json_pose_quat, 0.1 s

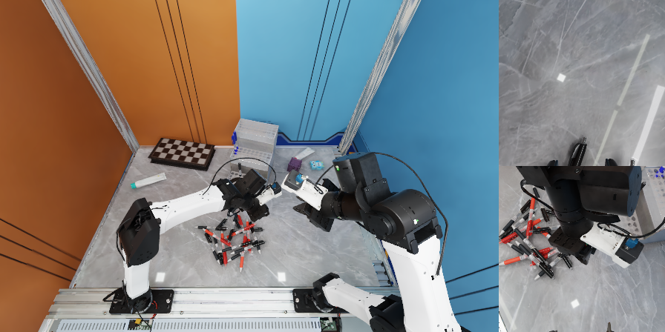R 156 -185 394, 48 49 -73, 85 -48 24, 28. L 275 -114 140, 17 -52 -84, -91 -41 7, 28. Camera -126 -55 878, 65 0 -76, 0 -100 0
{"right": {"position": [0.156, -0.185, 0.394], "rotation": [0.081, -0.781, -0.505, -0.359], "gripper": 0.028}, "left": {"position": [0.275, -0.114, 0.140], "rotation": [0.184, 0.811, -0.510, 0.219], "gripper": 0.028}}

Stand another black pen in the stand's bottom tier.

{"right": {"position": [0.156, -0.186, 0.394], "rotation": [0.082, -0.782, -0.504, -0.358]}, "left": {"position": [0.216, -0.104, 0.114], "rotation": [0.061, 0.825, -0.558, 0.067], "gripper": 0.029}}
